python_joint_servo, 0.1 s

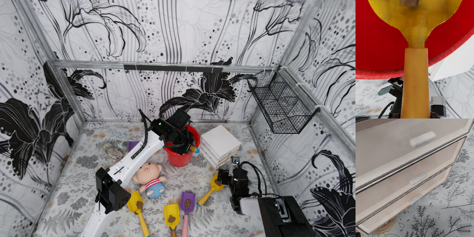R joints 2 88 17 43 9 3, 357 -318 70, 87 -12 -48, -12 -99 4, 93. L joints -40 134 146 -69 21 -95, 383 -109 228, 16 -57 -80, 69 -52 51, 24. Camera -59 -12 893, 68 -4 -73, -3 -100 3
right.servo_j([0.041, 1.540, 0.304, 0.744, 0.156, 0.047])
right.gripper.move(0.093)
left.servo_j([-0.693, 2.335, 2.550, -1.206, 0.364, -1.660])
left.gripper.move(0.024)

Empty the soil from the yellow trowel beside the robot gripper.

left.servo_j([-0.609, 2.406, 2.547, -0.997, 0.667, -1.896])
left.gripper.move(0.000)
